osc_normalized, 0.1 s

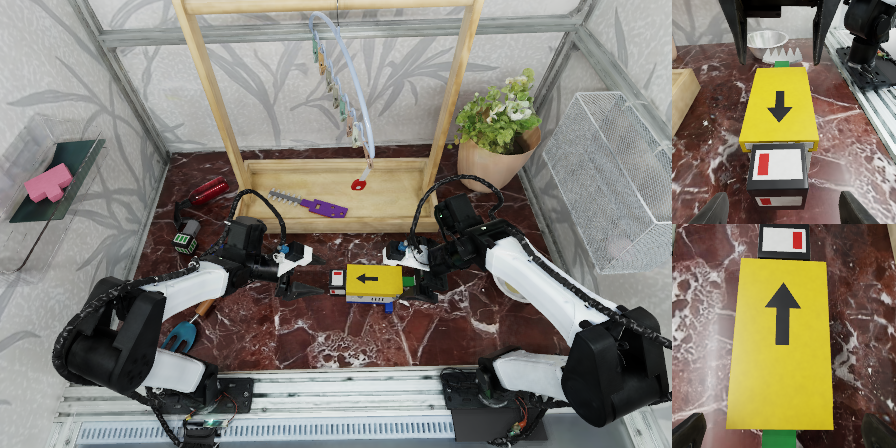R 212 -131 134, 7 62 -78, 100 -5 5, 92. L 219 56 129, -4 -95 -32, -100 6 -4, 64. Camera -145 2 867, 56 1 -83, -2 -100 -3

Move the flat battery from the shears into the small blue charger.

[-0.005, 0.015, -0.045, -0.001, 0.013, -0.007, -0.98, 0.006, -0.016, -0.023, -0.005, 0.009, -0.004, -0.51]
